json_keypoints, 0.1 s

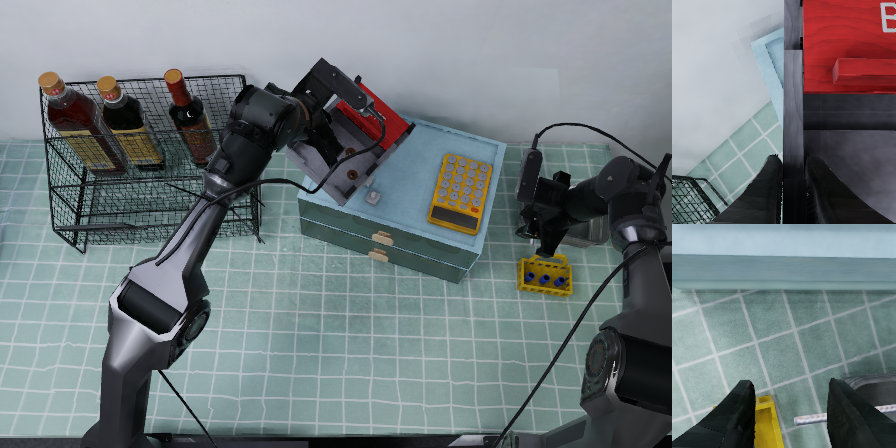R 367 -333 167, 20 22 -95, 94 -32 13, 30. L 486 23 288, 57 -24 -79, -62 -75 -23, 8. Camera -1 1 937, 43 -1 -90, 0 -100 1
{"right": {"points": [342.4, -358.9, 281.6, 343.2, -324.6, 163.9, 390.2, -340.7, 170.2]}, "left": {"points": [417.7, 51.5, 382.7, 477.5, 12.4, 285.3, 494.9, 33.3, 291.6]}}

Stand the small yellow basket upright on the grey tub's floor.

{"right": {"points": [348.1, -386.5, 256.1, 335.9, -366.0, 135.9, 384.4, -378.7, 139.3]}, "left": {"points": [410.9, 60.3, 394.4, 475.5, 28.8, 297.8, 488.9, 42.1, 304.5]}}
